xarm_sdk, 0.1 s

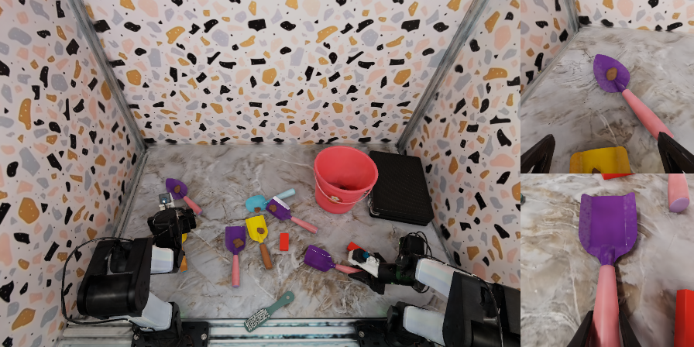R 171 -233 20, 29 66 -69, 92 -38 3, 22. L 355 357 80, 87 25 -43, 26 -96 -1, 93. Camera -138 67 871, 65 -1 -76, -1 -100 0
right.set_servo_cartesian([171.3, -233.2, 19.9, 177.6, -46.2, 69.2])
right.set_gripper_position(198)
left.set_servo_cartesian([355.3, 356.5, 80.0, -178.1, -64.7, 13.6])
left.set_gripper_position(850)

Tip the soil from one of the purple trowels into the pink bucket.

right.set_servo_cartesian([169.7, -220.5, 15.1, 177.5, -52.2, 71.9])
right.set_gripper_position(0)
